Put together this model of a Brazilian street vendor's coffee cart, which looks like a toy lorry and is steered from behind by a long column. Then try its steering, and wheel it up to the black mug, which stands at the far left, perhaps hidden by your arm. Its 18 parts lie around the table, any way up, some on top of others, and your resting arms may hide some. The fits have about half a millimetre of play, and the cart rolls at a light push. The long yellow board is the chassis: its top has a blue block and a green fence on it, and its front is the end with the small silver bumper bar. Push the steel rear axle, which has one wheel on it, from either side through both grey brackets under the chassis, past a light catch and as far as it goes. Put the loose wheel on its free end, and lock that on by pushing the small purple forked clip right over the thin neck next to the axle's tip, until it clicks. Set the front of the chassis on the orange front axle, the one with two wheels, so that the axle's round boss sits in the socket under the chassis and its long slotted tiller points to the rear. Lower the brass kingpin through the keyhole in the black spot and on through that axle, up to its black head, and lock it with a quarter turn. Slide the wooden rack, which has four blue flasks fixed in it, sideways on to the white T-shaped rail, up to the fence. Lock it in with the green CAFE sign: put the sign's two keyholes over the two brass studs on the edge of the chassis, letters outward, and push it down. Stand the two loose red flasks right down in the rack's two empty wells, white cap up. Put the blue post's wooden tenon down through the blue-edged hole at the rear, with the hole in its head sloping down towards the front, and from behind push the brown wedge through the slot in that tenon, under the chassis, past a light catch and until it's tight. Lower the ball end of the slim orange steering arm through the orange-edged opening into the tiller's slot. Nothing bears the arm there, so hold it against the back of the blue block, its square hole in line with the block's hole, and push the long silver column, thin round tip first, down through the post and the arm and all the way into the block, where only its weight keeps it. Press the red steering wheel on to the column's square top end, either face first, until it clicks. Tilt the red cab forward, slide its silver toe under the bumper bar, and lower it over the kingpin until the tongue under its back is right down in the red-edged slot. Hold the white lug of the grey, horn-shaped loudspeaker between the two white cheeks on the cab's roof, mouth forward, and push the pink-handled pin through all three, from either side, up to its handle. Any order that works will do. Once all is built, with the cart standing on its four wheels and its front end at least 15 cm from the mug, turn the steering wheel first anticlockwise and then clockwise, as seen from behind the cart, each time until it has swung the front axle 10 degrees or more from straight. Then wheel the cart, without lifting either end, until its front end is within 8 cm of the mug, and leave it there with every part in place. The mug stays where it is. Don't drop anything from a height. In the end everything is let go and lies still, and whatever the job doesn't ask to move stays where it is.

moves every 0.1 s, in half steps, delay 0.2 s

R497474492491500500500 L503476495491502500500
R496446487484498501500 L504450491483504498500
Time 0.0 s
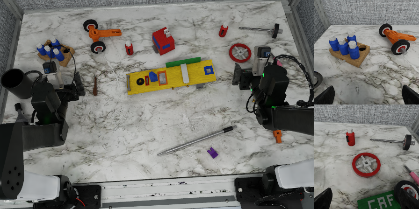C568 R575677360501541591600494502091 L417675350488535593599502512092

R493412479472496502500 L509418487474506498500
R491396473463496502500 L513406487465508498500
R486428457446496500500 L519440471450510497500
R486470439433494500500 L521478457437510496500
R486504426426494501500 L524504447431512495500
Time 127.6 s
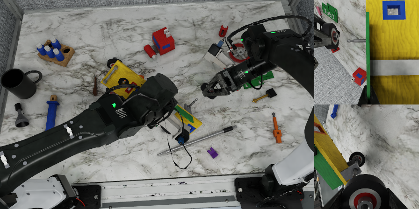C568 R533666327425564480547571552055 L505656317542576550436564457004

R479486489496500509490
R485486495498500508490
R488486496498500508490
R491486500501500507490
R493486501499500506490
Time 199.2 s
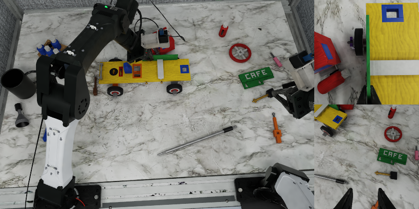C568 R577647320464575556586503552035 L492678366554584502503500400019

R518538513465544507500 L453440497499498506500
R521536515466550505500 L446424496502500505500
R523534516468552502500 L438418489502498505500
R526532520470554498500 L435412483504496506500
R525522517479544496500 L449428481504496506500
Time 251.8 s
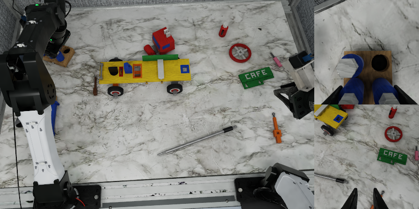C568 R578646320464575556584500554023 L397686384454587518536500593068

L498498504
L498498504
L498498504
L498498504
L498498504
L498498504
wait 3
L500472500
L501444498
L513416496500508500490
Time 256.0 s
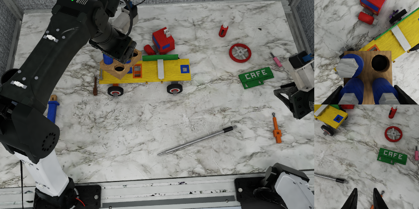C568 R578646320464575556584500554023 L472651353519595526580500440068

L583492450510564480490
L582496447511564479490
L582498447511564479490
L582502447512564477490
L582504447512564477490
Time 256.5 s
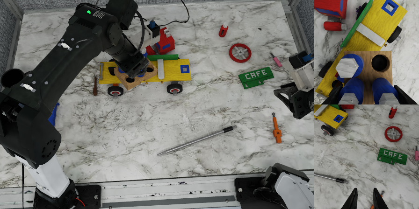C568 R578646320464575556584500554023 L483657345530594517555498416068

L577506449512560475490
L570502454511554474490
L562498461510548476490
L550486471507536477490
L545488478506530479490
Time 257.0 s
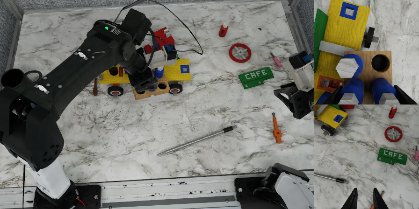C568 R578646320464575556584500554023 L492664338537592509528498404068

L540496478504526479490
L538502477500524482490
L537504476497522483490
L538504477497520483490
L536510478496520485490
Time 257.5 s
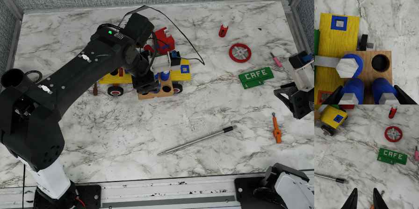C568 R578646320464575556584500554023 L496665338542590509515502401068

L537514476496520485490
L534512477495518484490
L530506475494516486490
L526504475493512487490
L523504476492510489490
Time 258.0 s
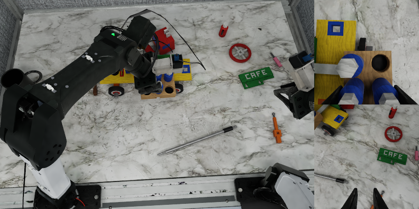C568 R578646320464575556584500554023 L498667338545589508509504400068

L521504475492510489490
L521504475492508489490
L521504477492508489490
L515502479493506492490
L506500483493504496490
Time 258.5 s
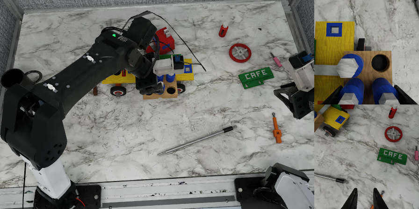C568 R578646320464575556584500554023 L499667337547588507507504400068

L503496495
L500494500
L500494504
L500492504
L499492506
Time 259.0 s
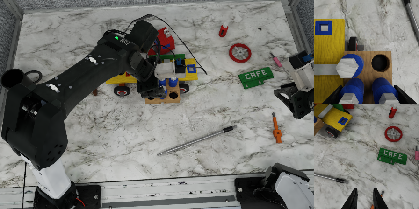C568 R578646320464575556584500554023 L501668334549587501504499400068

L499492506
L501492507
L502494505
L502496505
hold
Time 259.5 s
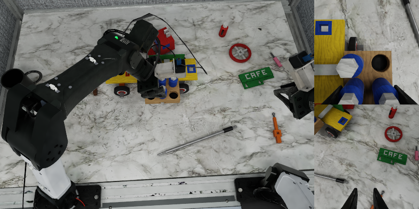C568 R578646320464575556584500554023 L501668334549587502504500400068

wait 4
L508502502
L515504501
L519504503
L517504502
L519504503
L518504504
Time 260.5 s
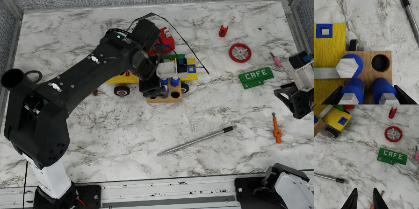C568 R578646320464575556584500554023 L503668334549587501503500400068

L520504505
L520504505
L513502506
L505500507
L504498506
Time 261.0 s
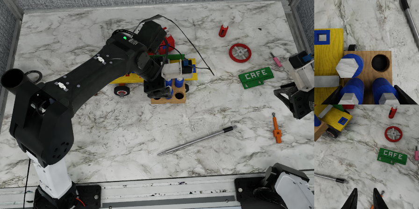C568 R578646320464575556584500554023 L506669334549587501503499400068

L502498505
L501498507
L502500505
hold
hold
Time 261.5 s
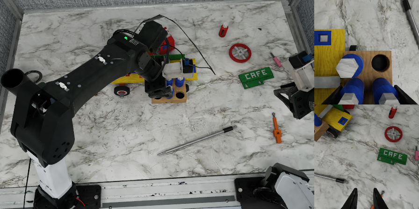C568 R578646320464575556584500554023 L506669335549587502504500400068

hold
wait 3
L500498504
L502494510
L500496509
L496500507
